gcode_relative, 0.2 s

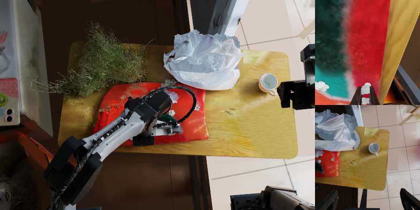R 277 -351 314, 48 2 -87, 2 -100 -1, 93. L 252 55 34, -1 2 -100, -100 1 1, 14. Camera 4 30 1124, 31 -2 -95, -8 -100 0

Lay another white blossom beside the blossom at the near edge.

T2 G91 G1 X-0.5 Y-0.7 Z-0.1 A0.0 B0.0 C0.0 S10.1
